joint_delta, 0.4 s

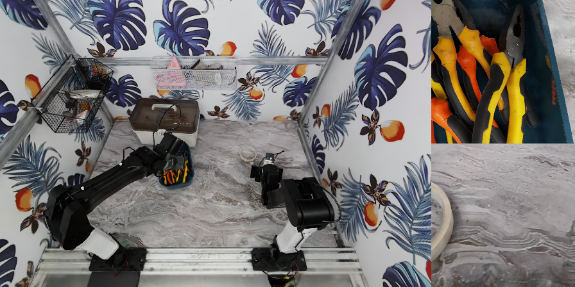R joints 6 97 22 48 13 4, 388 -306 49, 88 -14 -45, -14 -99 3, 93. L joints -36 91 74 -43 -17 -36, 347 108 164, 56 -5 -83, 5 -99 9, 52. Camera -119 -64 882, 62 0 -79, 0 -100 0

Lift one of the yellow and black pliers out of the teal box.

L518550496559500523489
